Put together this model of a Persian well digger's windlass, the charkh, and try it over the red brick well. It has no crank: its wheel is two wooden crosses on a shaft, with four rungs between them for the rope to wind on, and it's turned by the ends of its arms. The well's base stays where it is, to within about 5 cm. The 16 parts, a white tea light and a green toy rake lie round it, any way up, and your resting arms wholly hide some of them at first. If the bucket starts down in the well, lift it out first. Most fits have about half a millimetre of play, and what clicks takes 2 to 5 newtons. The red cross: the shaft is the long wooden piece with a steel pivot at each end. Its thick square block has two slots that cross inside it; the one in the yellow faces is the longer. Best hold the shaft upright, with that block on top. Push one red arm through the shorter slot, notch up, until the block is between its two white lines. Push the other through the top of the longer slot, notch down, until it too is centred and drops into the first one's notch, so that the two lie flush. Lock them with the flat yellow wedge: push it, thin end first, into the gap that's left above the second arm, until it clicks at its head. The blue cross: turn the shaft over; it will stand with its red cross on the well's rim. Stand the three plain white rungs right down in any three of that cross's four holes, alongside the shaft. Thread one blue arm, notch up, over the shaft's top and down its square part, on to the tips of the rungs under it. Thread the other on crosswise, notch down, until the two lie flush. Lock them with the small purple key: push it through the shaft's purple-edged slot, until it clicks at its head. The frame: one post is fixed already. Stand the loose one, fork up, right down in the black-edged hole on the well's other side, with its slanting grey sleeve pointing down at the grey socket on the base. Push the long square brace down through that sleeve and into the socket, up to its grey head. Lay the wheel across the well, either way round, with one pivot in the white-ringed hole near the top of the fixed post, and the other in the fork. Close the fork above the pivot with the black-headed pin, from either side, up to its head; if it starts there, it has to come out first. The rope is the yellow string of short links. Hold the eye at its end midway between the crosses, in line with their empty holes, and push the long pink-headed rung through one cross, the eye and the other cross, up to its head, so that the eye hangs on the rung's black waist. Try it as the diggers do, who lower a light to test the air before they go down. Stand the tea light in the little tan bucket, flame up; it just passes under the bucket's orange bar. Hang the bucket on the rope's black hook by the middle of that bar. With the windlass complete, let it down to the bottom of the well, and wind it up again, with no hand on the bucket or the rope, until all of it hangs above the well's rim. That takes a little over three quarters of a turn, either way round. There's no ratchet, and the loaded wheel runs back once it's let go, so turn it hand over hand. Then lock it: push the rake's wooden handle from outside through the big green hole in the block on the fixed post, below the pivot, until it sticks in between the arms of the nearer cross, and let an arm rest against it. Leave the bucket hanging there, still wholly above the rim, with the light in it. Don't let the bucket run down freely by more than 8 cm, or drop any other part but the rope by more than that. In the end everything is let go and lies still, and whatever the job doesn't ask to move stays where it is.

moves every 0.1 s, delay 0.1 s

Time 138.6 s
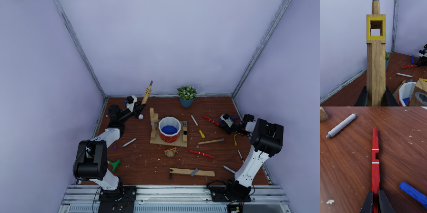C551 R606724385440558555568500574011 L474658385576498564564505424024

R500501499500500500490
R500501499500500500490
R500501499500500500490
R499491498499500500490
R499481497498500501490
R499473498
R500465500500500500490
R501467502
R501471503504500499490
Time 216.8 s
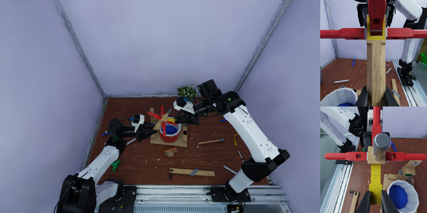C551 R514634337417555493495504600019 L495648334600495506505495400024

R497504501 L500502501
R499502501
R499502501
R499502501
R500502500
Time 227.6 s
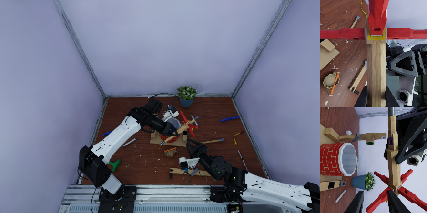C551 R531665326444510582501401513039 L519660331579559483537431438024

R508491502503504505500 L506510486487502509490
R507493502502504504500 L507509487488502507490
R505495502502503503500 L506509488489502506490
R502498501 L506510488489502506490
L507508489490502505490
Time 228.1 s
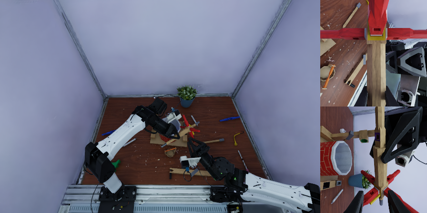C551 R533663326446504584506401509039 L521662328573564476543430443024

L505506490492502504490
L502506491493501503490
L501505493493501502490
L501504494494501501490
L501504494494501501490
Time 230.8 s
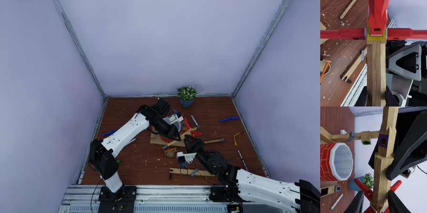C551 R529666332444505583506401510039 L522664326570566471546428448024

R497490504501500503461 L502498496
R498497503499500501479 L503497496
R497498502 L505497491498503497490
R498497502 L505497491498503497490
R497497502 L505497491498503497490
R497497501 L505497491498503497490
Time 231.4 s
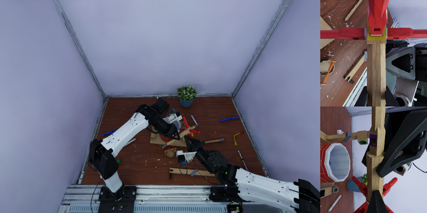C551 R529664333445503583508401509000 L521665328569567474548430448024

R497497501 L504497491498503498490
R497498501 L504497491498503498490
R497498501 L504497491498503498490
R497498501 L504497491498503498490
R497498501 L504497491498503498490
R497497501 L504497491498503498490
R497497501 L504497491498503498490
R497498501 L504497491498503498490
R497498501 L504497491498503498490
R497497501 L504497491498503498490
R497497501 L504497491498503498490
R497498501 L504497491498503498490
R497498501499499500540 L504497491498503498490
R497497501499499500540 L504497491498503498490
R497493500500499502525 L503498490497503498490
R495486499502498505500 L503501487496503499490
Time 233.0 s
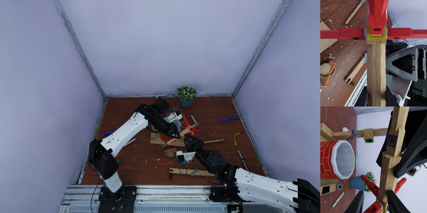C551 R529667334446508584503401512038 L521664329571566475547430447024

R495486500502498505500 L503501487496504499490
R495486500502498505500 L503501487496504499490
R496486499502498505500 L503501487496504499490
R496485499502498505500 L503501487496504499490
R496485499502498505500 L503501487496504499490
R495486500502498505500 L503501487496504499490
R495486500502498505500 L503501487496504499490
R495486499502498505500 L503501487496504499490
R496485499502498505500 L503501487496504499490
R496485499502498505500 L503501487496504499490
R495486500502498505500 L503501487496504499490
R495486500502498505500 L503501487496504499490
R495486499502498505500 L503501487496504499490
R496485499502498505500 L503501487496503499490
R496485499502498505500 L503501487496504499490
R495486500502498505500 L503501487496504499490
R497487500504496505500 L503501487496504499490
R498487501506495504500 L503501487496504499490
R497485504507495505500 L502501486496504499490
R496484506507495506500 L502501485495504500490
R494484507506496506500 L501502484494504500490
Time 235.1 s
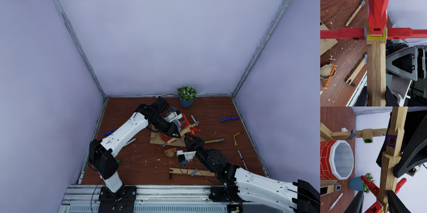C551 R530667335444506583504401510039 L522663330571566476547430446024

R493484507505497506500 L501502482494504501490
R493485507504498505500 L501502480493505501490
R493485507504499505500 L502502478493505500490
R493484505504499505461 L503501476492506500490
R494483503504499504461 L504500475492507499490
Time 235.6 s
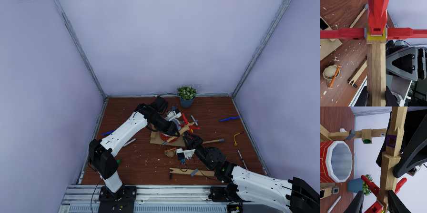C551 R529666337443503582506400508028 L521664332571567480549432446024

R496491502502499502483 L505499475492507498490
R497498502 L506498475493507497490
R497498501 L506498475493507497490
R496498501 L506498475492507497490
R497498501 L506498475493507497490
R497498501 L506498475493507497490
R497498502 L506498475493507497490
R497498502 L506498475493507497490
R496498501 L506498475493507497490
R496498501 L506498475493507497490
R497498501 L506498475493507497490
R497498501 L506498475493507497490
R497498501 L506498475493507497490
R497498501 L506498475493507497490
R497498501 L506498475493507497490
R497498501 L506498475493507497490
R497498501 L506498475493507497490
R497498501500499499540 L506498475493507497490
R497498501500499499540 L506498475493507497490
R496494501502499501525 L506499474492508498490
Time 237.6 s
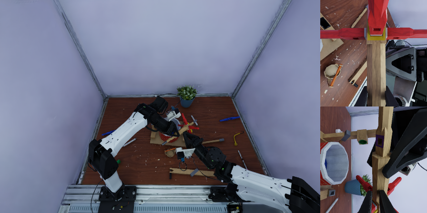C551 R528666338443503582506400508026 L521664333571568481550432446024

R496487501503498503500 L506501472491508499490
R496487501503498504500 L506501472491508499490
R496487500503498504500 L506501472491508499490
R496487500503498504500 L506501472491508499490
R496487500503498504500 L506501472491508499490
R496487501503498504500 L506501472491508499490
R496487501503498504500 L506501472491508499490
R496487500503498504500 L506501472491508499490
R496487500503499504500 L506501472491508499490
R496487500503499504500 L506501472491508499490
R496487500503499503500 L506501472491508499490
R497487500503499504500 L506501472491508499490
R497487501503499504500 L506501472491508499490
R496487501503499504500 L506501472491508499490
R496487500503499503500 L506501472491508499490
R496487500503499504500 L506501472491508499490
R497487500505496504500 L506501472491508499490
R498487500507493504500 L506501472491508499490
R497485503508493504500 L506501472491508499490
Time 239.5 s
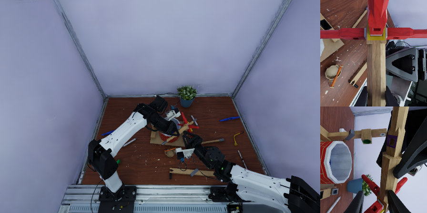C551 R528667338443505582504400509039 L521664333571568481550432446024

R497484505508494505500 L506501471491508499490
R497483505507496505500 L505502471490508499490
R495482505507497505500 L505502470490509499490
R493483505505498505500 L505502468490509499490
R492485507505499504500 L506502467490510499490
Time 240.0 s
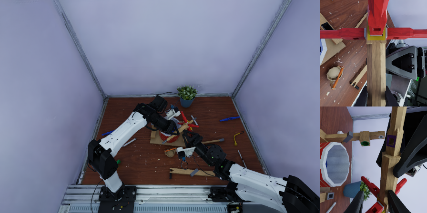C551 R528667340439502579505400506039 L521664335572568483551433445024

R492483508505499504500 L506501466489510499490
R493482506505499504500 L507501465489510498490
R494481505504499504461 L508500463488511498490
R495482504504499503461 L509499462488511497490
R496492504501500500484 L510498462488512496490
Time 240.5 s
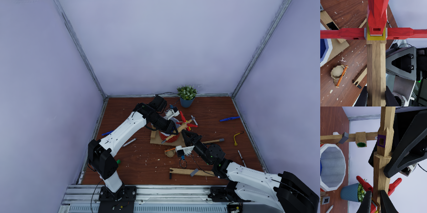C551 R527665341438497579508400502008 L519665336570570485554435446024

R496498503 L511497462488512495490
R496498503 L511497462488512495490
R496499503 L511497462488512495490
R496498503 L511497462488512495490
R496499504 L511497462488512495490
R496499504 L511497462488512495490
R496499503 L511497462488512495490
R496498503 L511497462488512495490
R496498503 L511497462488512495490
R496499504 L511497462488512495490
R496499504 L511497462488512495490
R496499503 L511497462488512495490
R496498503 L511497462488512495490
R496498503 L511497462488512495490
R496499504 L511497462488512495490
R496499504 L511497462488512495490
R496499503500500499540 L511497462488512495490
R496498503500500499540 L511497462488512495490
R497493503501500500525 L511498462488512496490
R497483501504499504500 L511498460487512496490
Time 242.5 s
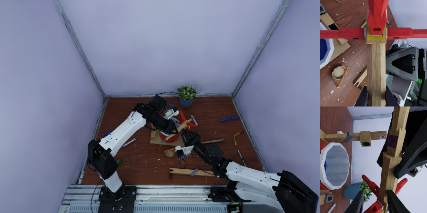C551 R527668342439502579504400506038 L519664337570570486554435446024

R497483501504499504500 L511498459487512496490
R497483501504499504500 L511498459487512496490
R497483501504499504500 L511499459487512496490
R497483501504499504500 L511499459487512496490
R497483501504499504500 L511499459487512496490
R497483501504499504500 L511499459487512496490
R497482501504499504500 L511499459487512496490
R497483501504499504500 L511499459487512496490
R497483501504499504500 L511499459487512496490
R497483501504499504500 L511499459487512496490
R497483501504499504500 L511499459487512496490
R497483501504499504500 L511499459487512496490
R497483501504499504500 L511499459487512496490
R497483501504499504500 L511499459487512496490
R497483501504499504500 L511499459487512496490
R497482501504499504500 L511499459487512496490
R498486500505497504500 L511499459487512496490
R498489499505495504500 L511499459487512496490
R499488501507495505500 L511499459487513496490
R499486503508496506500 L510499459487512497490
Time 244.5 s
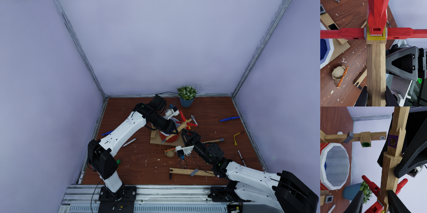C551 R527668342437501578504400505039 L519664337570570486554435446024

R498485506507497506500 L510499459487512497490
R496484508506499505500 L510499459487512496490
R496484507505500505500 L511498459487513496490
R495484508504500504500 L511498457487513496490
R494484509504500503500 L512498457487514496490
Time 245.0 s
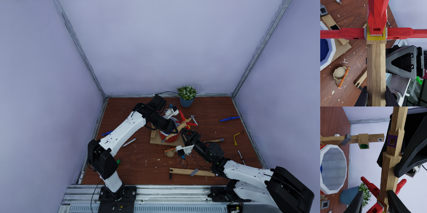C551 R526668343435497576507400502039 L519664338570570488554436446024

R494484508503500503500 L512498456486514496490
R495483508503501503500 L512498455486514495490
R495483507503501503500 L513497455486514495490
R495483507503501503500 L513497455486514495490
R495483507503501503500 L513497455486514495490
R495483507503501503500 L513497454486514495490
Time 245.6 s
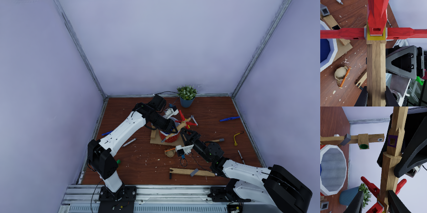C551 R526668344434496575507400501039 L519665338570571489555437446024

R495483507503501503500 L513497455486514495490
R495483507503501503500 L513497454486514495490
R495483507503501503500 L513497454486514495490
R496483507503501503500 L513497454486514495490
R496483507503501503500 L513497454486514495490
R496483506503501503500 L513497454486514495490
R496483506503501503500 L513497454486514495490
R497487504502500502500 L510498464489511496490
R499491502 L508499474492508497490
R500495500501500501500 L505500482495505498490
R501498498500500500500 L502500490497503499490
R503502496 L500501498500500500490
R504505495499500499500 L498501504502498501490
R504507495 L497502508503497501490
R505504493499500499510 L496502509503497501490
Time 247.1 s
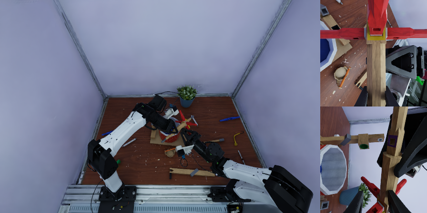C551 R526668343434496575507400501039 L519665338570571488555437445024

R506502491500499500510 L496502509503497501490
R506500491500499500505 L495502510503496502490
R506496494502499502500 L493504511503496503490
R504496496 L492504513504495504490
R504497497502499502500 L491505515504494504490
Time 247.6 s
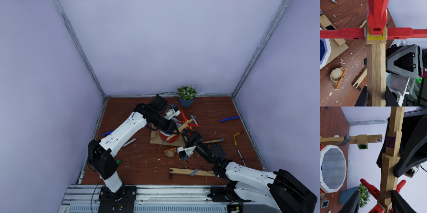C551 R528667341433495574508400501049 L521664336571569486552435445024

R505494497503500503500 L491505514504494504490
R506492498504500503500 L492504513503495504490
R506493498503500503500 L493503511503496503490
R505495498503501502500 L495502508502497502490
R504496497 L497501504
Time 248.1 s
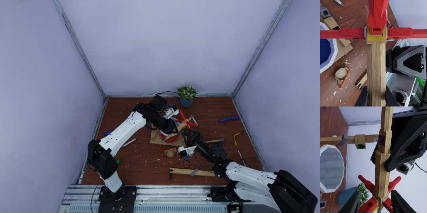C551 R528666342433493574509400499049 L519665339570571490556438445024

R503497497
R503498497
R503498497
R503498498
R503498499
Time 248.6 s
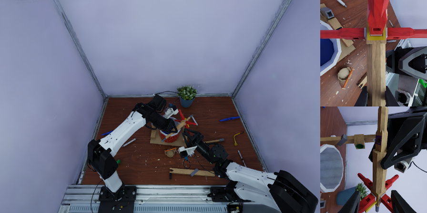C551 R529666341433492574510400498049 L519665339569572492557439445024

R502498500
hold
hold
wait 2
R497497504501500502500
R495493508503499504500
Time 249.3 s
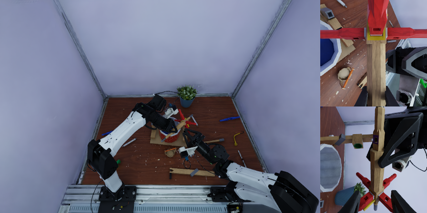C551 R529665341433490574511401497049 L518665339569572492557439445024

R492495512503499503500
R490494513503499503500
R491488509503498504500
R491485509503498504500
R492487508503498503500
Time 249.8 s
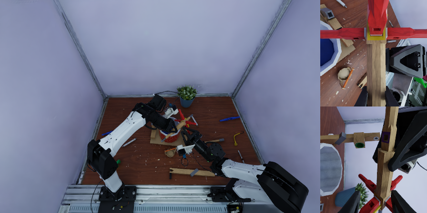C551 R527667344434490575511401496049 L518665339569572492557439444024

R490490509502498503500
R490493509
R490493509
R490492508
R491492507
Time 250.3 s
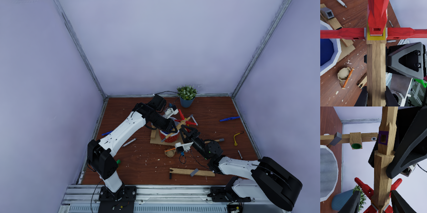C551 R525666347434488574512401495049 L518665339569572492557439445024

R493493505
R494494503
R495495502
R495495502
R495495502
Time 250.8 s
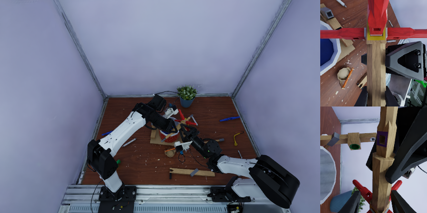C551 R524665348434487574513401494049 L519665339569572491557439445024

R495495502
R496497502
R498499501
hold
hold
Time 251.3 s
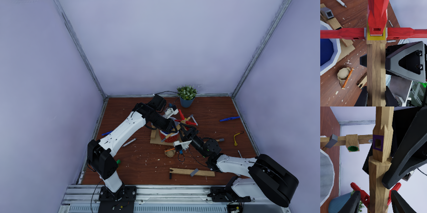C551 R523664349433486573514401494049 L519665339569572491557439445024

hold
hold
hold
R500500500500500499460
R500500500500500499460
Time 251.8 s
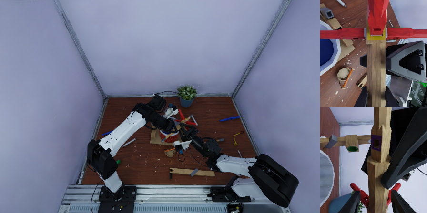C551 R523664349433486573514401494039 L519665339569572491557439445024

R500500500499500499471
R500502500499501499476
R500502500499501499476
R500502500499500499476
R500502500
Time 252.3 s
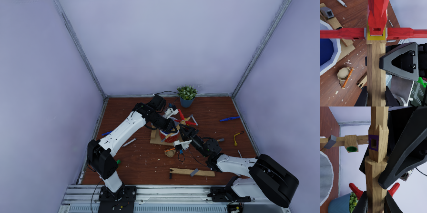C551 R523663349433486573514401494024 L518665339569572491557439445024

R500502500
R500502500
R499502500
R499502500
R500502500
R500502500
R500502500
R500502500
R500502500
R500502500
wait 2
R500502500 L501500500500500500514
L500500500500500500512
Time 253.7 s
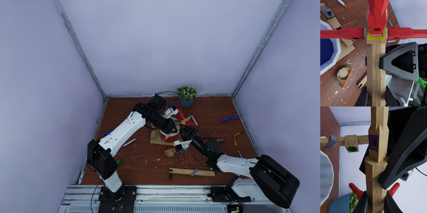C551 R523663349433486573514401494024 L518665339569572491557438445024

L500500501500500500510
R501495499
R500495499
R501495499
R501495499
R501495499
R500495499
R501495499
R501495499
R500496499
R500496499
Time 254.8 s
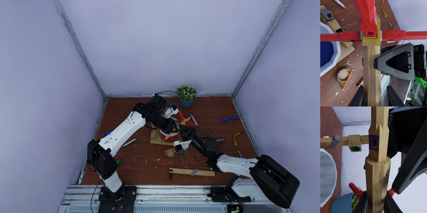C551 R523665349433488573513401496024 L519665340570571492556439444035

R500498500 L499502499
L500502500
hold
hold
hold
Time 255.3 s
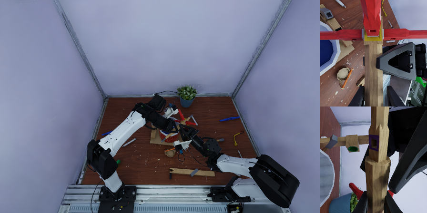C551 R523664349433487573514401495024 L519664339570571491556438445035

L493495501
L487487502
L480481503
L476480502
L467487501501497505515
L460492501501493509515
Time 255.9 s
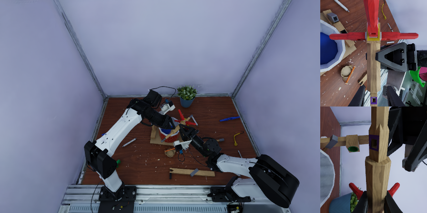C551 R523664349433487573514401495024 L513658341570571493557439445038

L467495499501494509509
R503490503498503504490 L463497501503491511500
R505481507496506508490 L459501502504488514500
R506479507496506509490 L461504503504489513500
R504474510496507513490 L457506502504487515500
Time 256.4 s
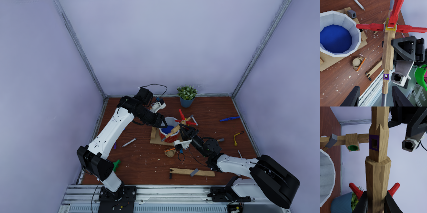C551 R524663350435487575516401496024 L501655343563578502568446450050

R501475510495507516490 L453511501502485516500
R500480509495507515490 L457513500501486516500
R500485510495507516490 L454512499501485516500
R500487511494507517490 L452512498502484516500
R500486510495507517490 L452512498501484515500
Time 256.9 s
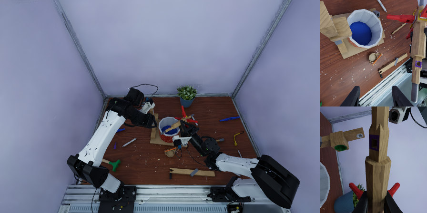C551 R524659352442483580529404501024 L487656343550585515582460459050

R500483509496507518490 L449511497502484515500
R501483509496507519490 L449511497502484515500
R500485509496507519490 L447512496502484515500
R500487509495507519490 L447511496503484515500
R500488508495507520490 L446511497503484515500
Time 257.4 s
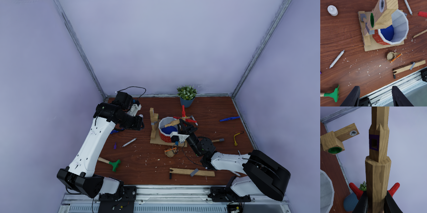C551 R523660355451482585543410506024 L469657343533591527593474474050

R500488508495507520490 L447511497503485515500
R497491508495506519490 L446511499504485516500
R494493508495505518490 L446511500505486517500
R493494506496504515490 L455509502505489515500
R494496507494505518490 L463507504505491513500
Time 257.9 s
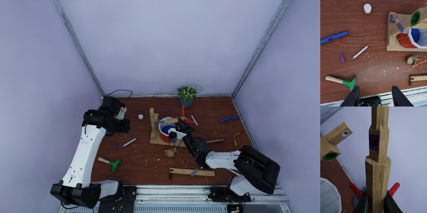C551 R521661357460481590558419509024 L450659341514592536599488492050

R495497509493506522490 L469507505504492511500
R494499511491508526490 L477507505503494508500
R494502511490509527490 L484505504502496506500
R495504511489510528490 L490504504502498505500
R495505511489510529490 L493504503501499504500
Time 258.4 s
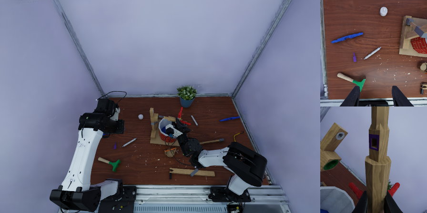C551 R517664360471483594576436512024 L443660342504592539600496499050

R495508512489511528490 L493504502501499504500
R495512512488511527490 L493504502501499504500
R494516512488512526490 L494503501501498503500
R494519512488513525490 L496501501
R495522512488514524490 L498500501
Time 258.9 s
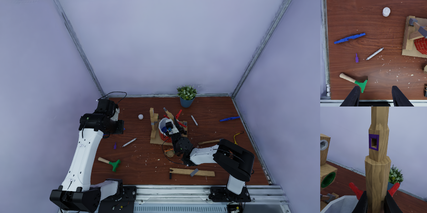C551 R515667365488487599594466507024 L441661342501592540600499500050

R496524513489514523490
R498525512491514520490
R499524510492513517490
R500522507493511513490
R500518504495508509490
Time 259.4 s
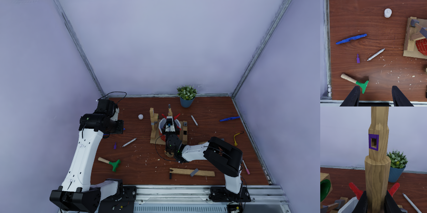C551 R514675369506496600600493494024 L441661343500591541600500500050

R499516502496506505490
R498515502497504502490
R497514501497503501490
R497512501498503500490
R497510501498503500490
